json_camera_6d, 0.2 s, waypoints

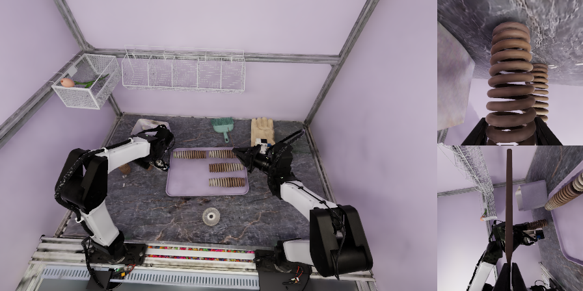R 67 21 748, -83 -36 42, 1 75 66, 5. L -356 53 861, -66 14 74, -34 82 -46, 46. Camera 824, 1 -62 -79
{"right": {"position": [0.067, 0.021, 0.748], "rotation": [0.552, -0.557, 0.621, 0.009, 0.748, 0.663], "gripper": 0.005}, "left": {"position": [-0.356, 0.053, 0.861], "rotation": [0.665, 0.560, 0.494, -0.345, 0.817, -0.462], "gripper": 0.046}}

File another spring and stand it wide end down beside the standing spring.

{"right": {"position": [0.067, 0.021, 0.748], "rotation": [0.552, -0.556, 0.621, 0.009, 0.749, 0.663], "gripper": 0.000}, "left": {"position": [-0.380, 0.070, 0.856], "rotation": [0.535, 0.669, 0.517, -0.346, 0.731, -0.588], "gripper": 0.000}}
